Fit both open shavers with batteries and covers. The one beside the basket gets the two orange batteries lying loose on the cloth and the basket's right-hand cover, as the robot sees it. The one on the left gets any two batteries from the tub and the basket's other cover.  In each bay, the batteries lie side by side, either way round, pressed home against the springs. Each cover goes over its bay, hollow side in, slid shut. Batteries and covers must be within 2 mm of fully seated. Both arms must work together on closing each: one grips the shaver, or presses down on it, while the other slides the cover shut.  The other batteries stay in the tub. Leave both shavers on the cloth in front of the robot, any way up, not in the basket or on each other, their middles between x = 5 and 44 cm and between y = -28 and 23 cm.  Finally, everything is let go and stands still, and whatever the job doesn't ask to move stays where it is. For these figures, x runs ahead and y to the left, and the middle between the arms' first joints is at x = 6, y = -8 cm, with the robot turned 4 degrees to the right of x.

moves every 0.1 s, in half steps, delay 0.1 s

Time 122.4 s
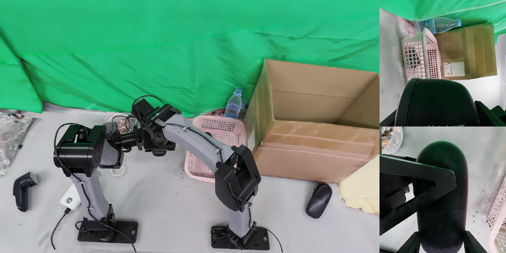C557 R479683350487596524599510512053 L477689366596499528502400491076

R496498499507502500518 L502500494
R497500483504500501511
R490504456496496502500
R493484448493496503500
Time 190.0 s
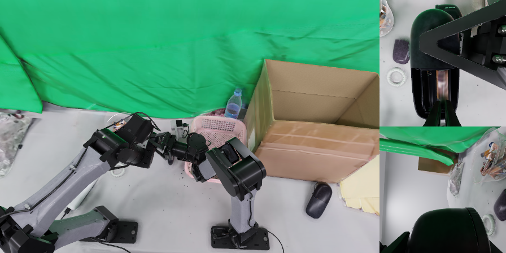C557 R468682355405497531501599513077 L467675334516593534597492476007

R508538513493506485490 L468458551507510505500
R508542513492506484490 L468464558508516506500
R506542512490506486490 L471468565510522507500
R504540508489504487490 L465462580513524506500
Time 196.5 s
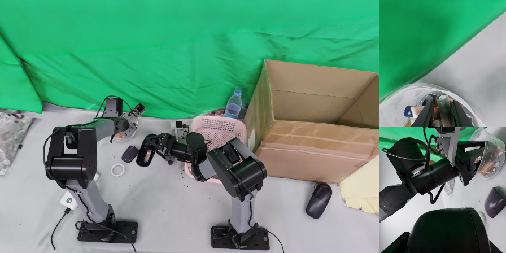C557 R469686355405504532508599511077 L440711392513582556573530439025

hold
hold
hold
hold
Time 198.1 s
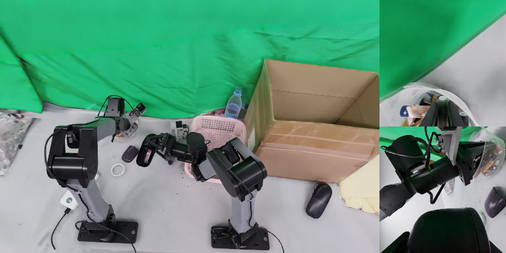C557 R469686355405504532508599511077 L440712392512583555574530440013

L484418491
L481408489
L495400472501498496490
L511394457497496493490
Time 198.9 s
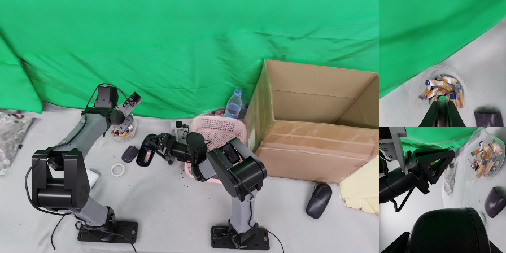C557 R469686355405504532508599511077 L442687383513581557579526445013

L547424376481464472490
L544428376481462472490
L537444386481464474490
L530456396483464478490
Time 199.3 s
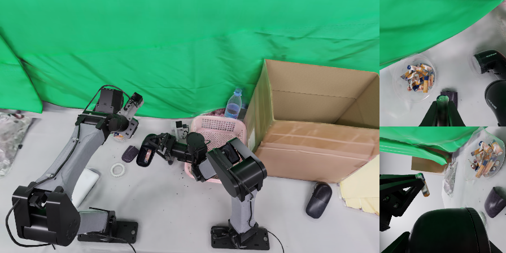C557 R469686355405504532508599511077 L452674366518582554588511453013

L520472413486468485490
L518488417488470486490
L517496421491470489490
L513504426493472490490
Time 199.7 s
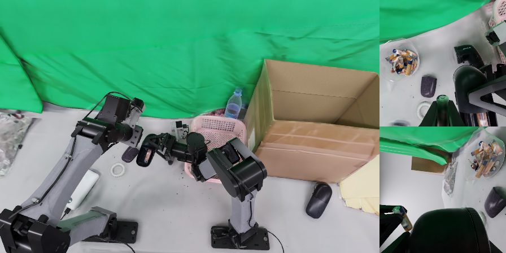C557 R469686355405504532508599511077 L459669353521583551593500463013

L499514446492478494490
L494522457492478497490
L493522461494480498490
L497520459496484499490
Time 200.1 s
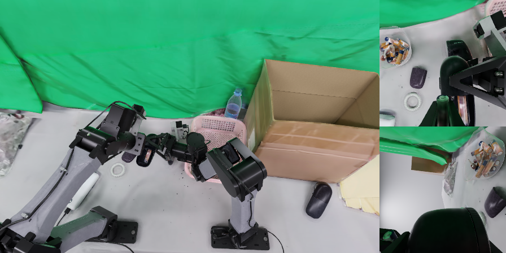C557 R469686355405504532508599511077 L462669346521583551595494471013

L496514465496486499490
L492512470497486500490
L491514474497488500490
L490516473497488500490
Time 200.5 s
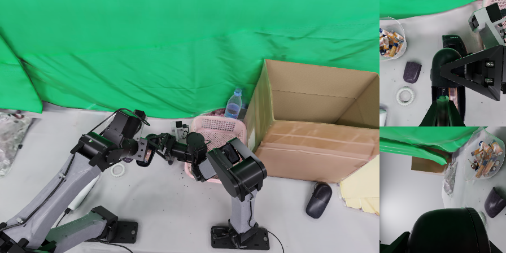C557 R469686355405504532508599511077 L464670342521584550596491474013

L490514473499488502490
L491514474499490502490
L490512480498490503490
L485510487499492504490
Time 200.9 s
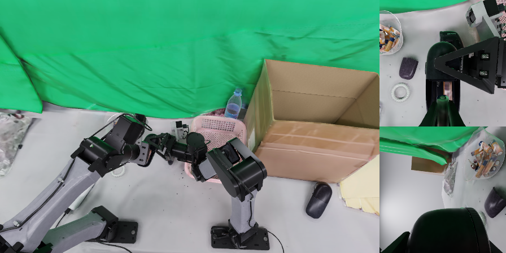C557 R469686355405504532508599511077 L465671339522584550597489477013

L483510490499492504490
L484510491499494504490
L484508491499496504490
L484508491500496507490
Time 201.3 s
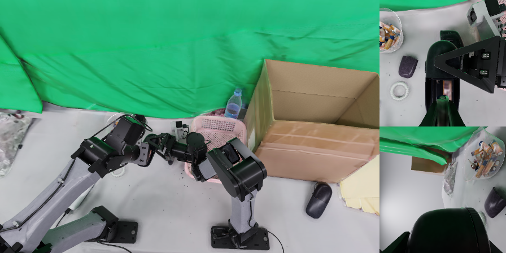C557 R469686355405504532508599511077 L465671338521584550597489478013

L486508492499496504490
L489504495
L494504498
hold
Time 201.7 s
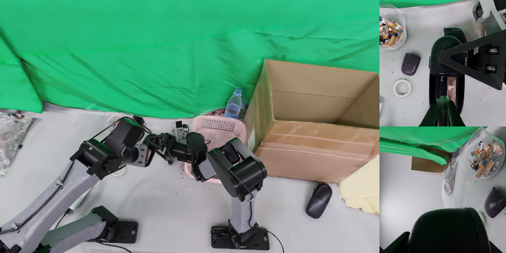C557 R469686355405504532508599511077 L464672337519584551597491480013

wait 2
L500504507
L498508516500496500490
L502512521
L503514527
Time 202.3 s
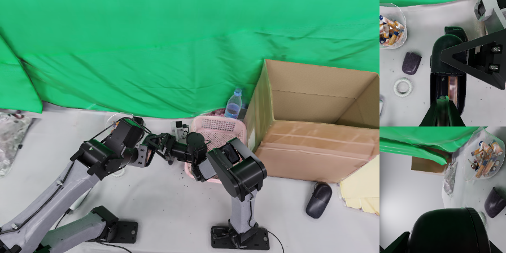C557 R469686355405504532508599511077 L463673337518585550598491480013

L507514532
L510510534507498497490
L512504531508500496490
L511502530508500496490
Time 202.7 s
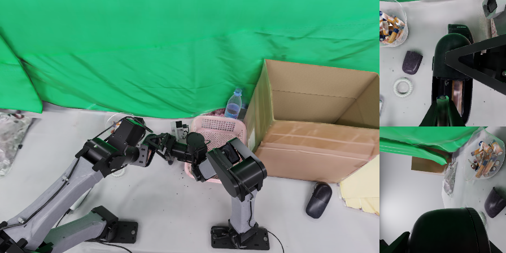C557 R469686355405504532508599511077 L463676339516586549598492482013

L511500530507500497490
L511504525507502497490
L513508519505502496490
L511506513507502497490
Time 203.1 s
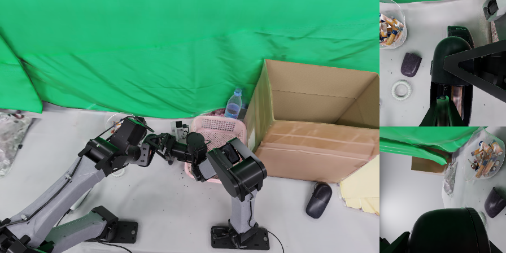C557 R469686355405504532508599511077 L463678340516586549598492483013

L509502509505502496490
L508500506505502496490
L505500506
L505500506
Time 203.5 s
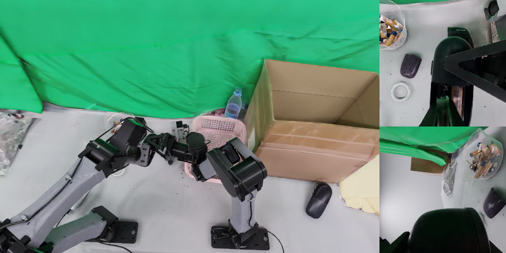C557 R469687356405504532508599511077 L463678340516585550598491483013

L505500506
L505502506
L507500507
L507500507
L505500506
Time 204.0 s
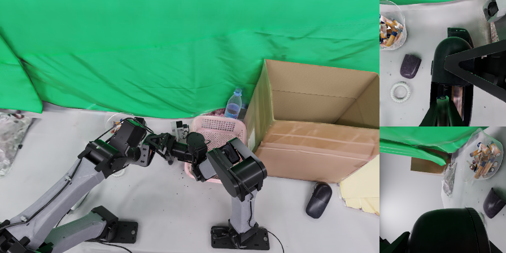C557 R469687356405504532508599511077 L463678340517584551598491483013

L505500506
L507502505
L506502502
L503502502
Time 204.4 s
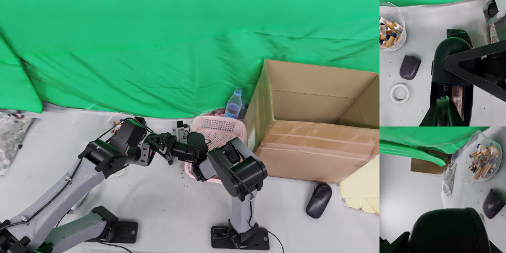C557 R469687356406504533508599511077 L464678341517584552598491482013

R498498496
R498498496
R498498496 L504502501
R498498496
R498498496
R498498496 L502502501499502502514
R498498496 L503500500499502502509
R498500496 L501500498500502500507
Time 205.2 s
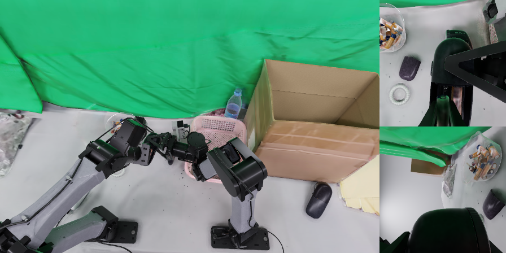C557 R469686356406504533508599511077 L464678341517584552598491482019

R500506497 L498494496
R501506498 L497494493
R501506498 L497494493
R500506500 L497496493
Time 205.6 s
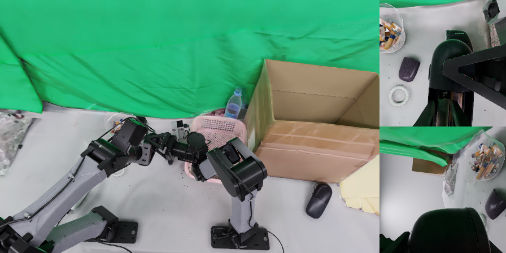C557 R469686356405503532507599511077 L464679342517584552598491482022

R502508501 L496494495
R502508501 L496492495
R502508501 L496488495490500503500
R502508501 L495480494485500504500
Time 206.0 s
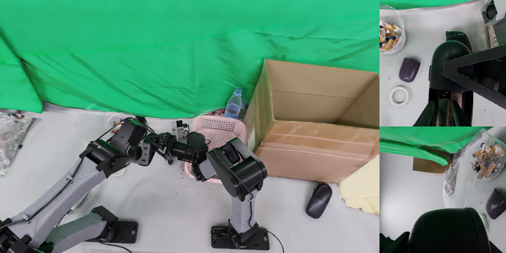C557 R469685356405503532507599512077 L464678342517584552598491481022

R502508501 L495478494471506506500
R502508501 L495480494460508508500
R502508501 L493492490465508507500
R502508501 L496500482475506504500
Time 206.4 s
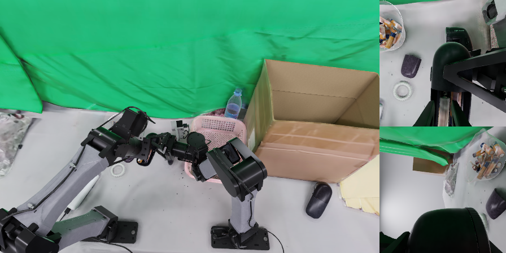C557 R469685356405503532507599512077 L464675343516589542598492481022

R502508501 L493500478483504503500
R502506501 L495496487489502502500
R502506501 L497492493494500501500
R502506501 L497492498
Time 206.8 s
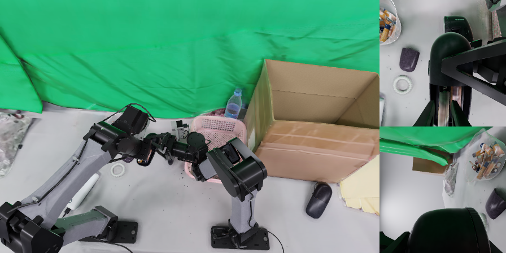C557 R469686356405503532507599512077 L464676341516592535597492478022

R502504501 L498494499
hold
hold
hold
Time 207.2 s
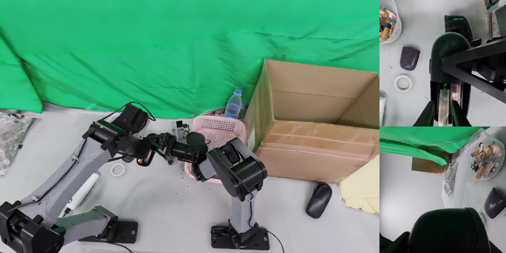C557 R469686356405504532508599511077 L464675340515593534597492479022

hold
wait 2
L501500488492500501500
L502502477485502504500
L502504470479502505500
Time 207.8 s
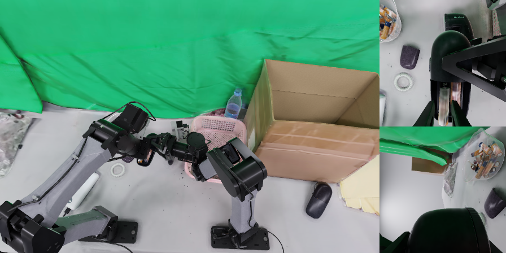C557 R469686356405504532508599511077 L464675340515593532597492479022

L503508472482502504500
L500512476486502502500
L501516478489502502500
L503518482492502501500
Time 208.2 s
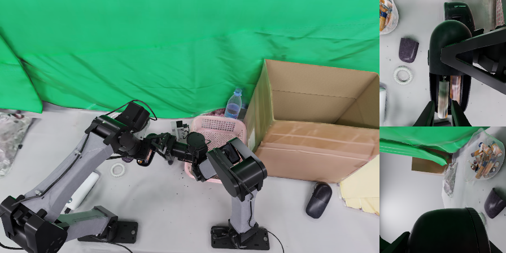C557 R469686356405504532508599511077 L463676338513596526597492479022

L503524485
L502528487
L501534488
L501532488
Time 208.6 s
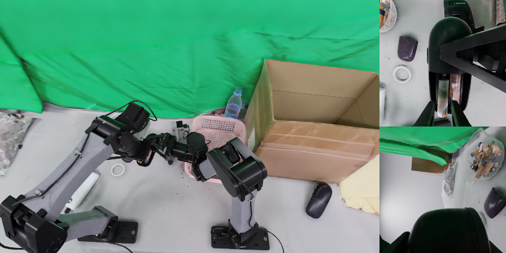C557 R469686356405504532508599511077 L463677337513596524597492479022

L503524492
L505518496
L507516497
L507516497
L507516497
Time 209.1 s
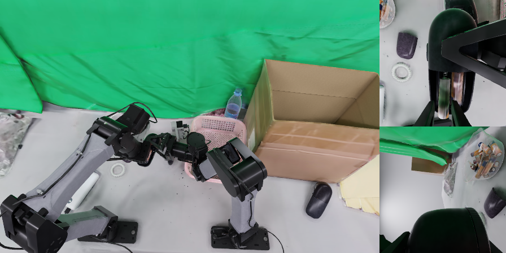C557 R469686356405504532508599511077 L463678336513597523597492479022

L505512496
L506506499
hold
hold
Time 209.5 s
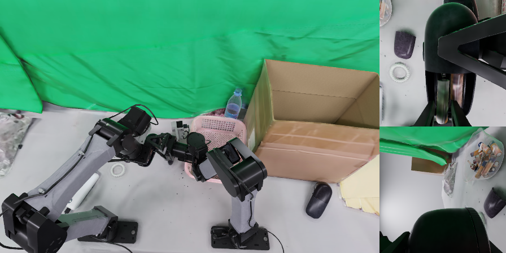C557 R469686356405504532508599511077 L463680336513597522597492478022

hold
hold
hold
L500500500501500498478
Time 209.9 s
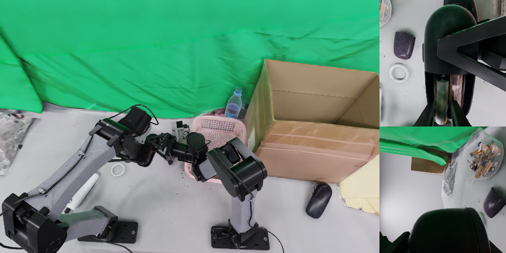C557 R469687356405504532508599511077 L463680336513597522597492478022

L500500500501500498478
L498498499500500500488
L498498499500500500488
L498498499500500500488
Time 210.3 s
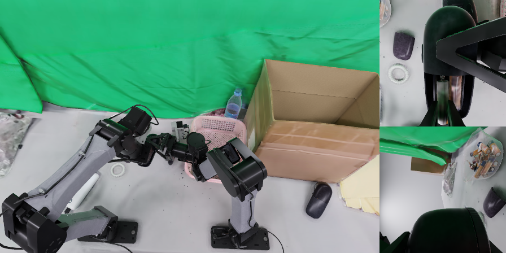C557 R469687356405504532508599511077 L464680336513596523597492478013

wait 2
L498484496
L497472493
L497464490508498499490
L497460490520496497490
L494464488532494493490
L488478489539492493490
L485492497545488495490
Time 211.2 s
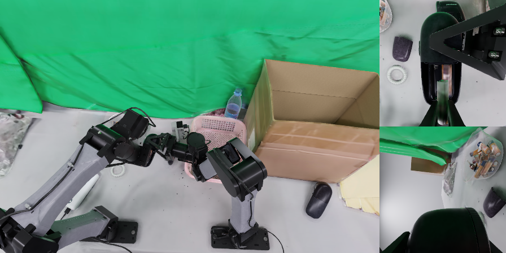C557 R469687356405504532508599511077 L465675333519593532596488477013

L487490511551486497490
L490484520555482495490
L489478526559480493490
L488478531546480494490
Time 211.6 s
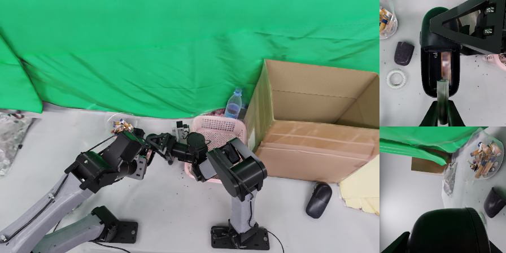C557 R469686356405504532508599511077 L464676328523584550596489475013

L488476533532482496490
L492476536523484499490
L494482530516488502490
L494486525512488504490
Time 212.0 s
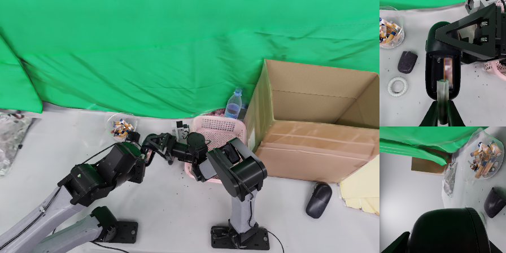C557 R469686356405504532508599511077 L463674329524576561597488477013

L494488523510490503490
L496490519508492503490
L498492513506496502490
L497494508
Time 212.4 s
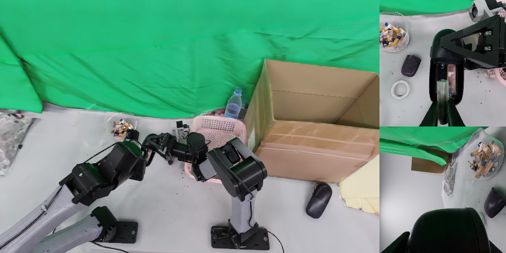C557 R469686356405504532508599511077 L463673331521574564597490480013

L499496504
hold
hold
hold
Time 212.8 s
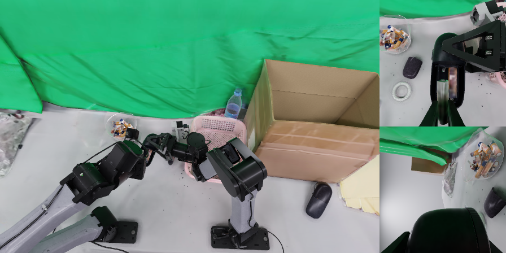C557 R469686356405504532508599511077 L463673332520573565598491481013

hold
L500504507
L501510516
L502516521
L505524521
L510526517
L512526514497506498490
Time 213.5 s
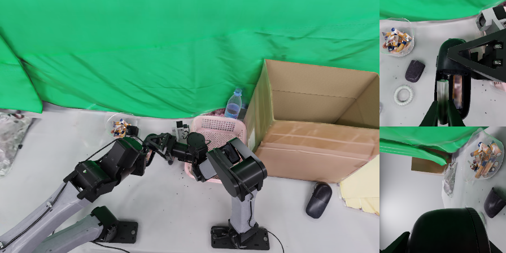C557 R469686356405504532508599511077 L461674336517572567598492483013

L514518508498506496490
L512518504498506496490
L510516503497506498490
L511522498497508498490
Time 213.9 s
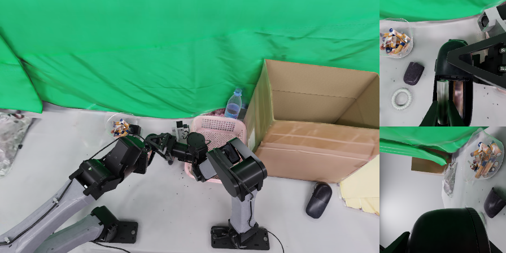C557 R469686356405504532508599511077 L462676338517572567598493483013

L511524495497508498490
L508522489494508498490
L507516483495508497490
L506512485496506499490
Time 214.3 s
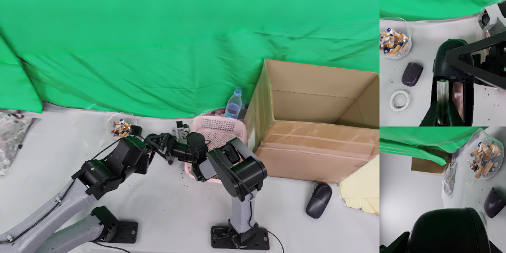C557 R469686356405504532508599511077 L463678338517572567598493483013

L506512485496506499490
L503514485496506499490
L502514487496504499490
L501512488496504499490
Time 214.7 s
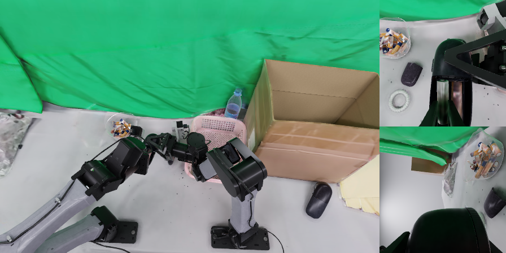C557 R469686356405504532508599511077 L463678338518572567598492482013

L501510488496504499490
L503510490496504499490
L503508490496504499490
L503508492
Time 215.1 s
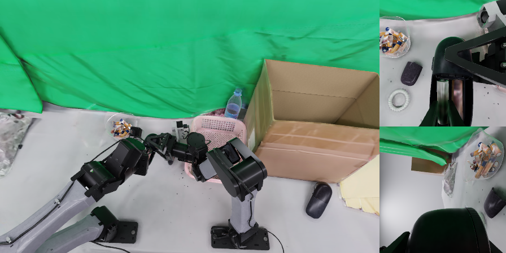C557 R469686356405504532508599511077 L463678337518572567598492482013

L502506494
L501504496
L498504496
L498504496
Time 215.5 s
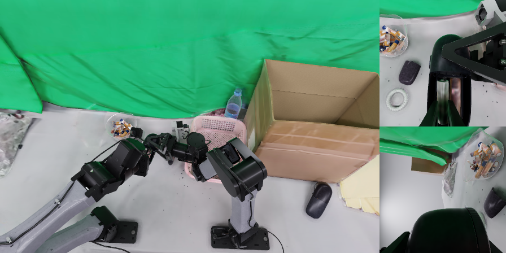C557 R469686356405504532508599511077 L464679337520573566598491481013

L497502498
hold
hold
L498502499499500502514
L498502499499500502509
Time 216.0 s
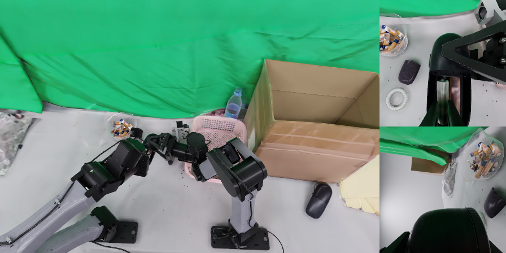C557 R469686356405504532508599511077 L464679337520573566598491480014

L498502499499500502507
hold
hold
hold
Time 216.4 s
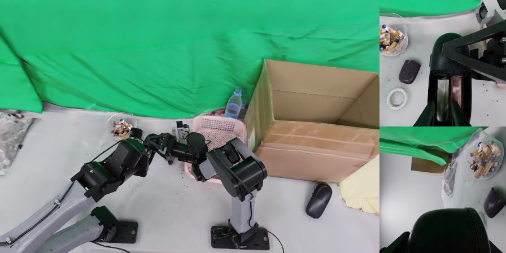C557 R469686356405504532508599511077 L463679336519573566598491481022

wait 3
L499490502
L498480503500498500500
L497478508486500502500
L502474511475502504500
L503474520468504504500
L507478517463508503500
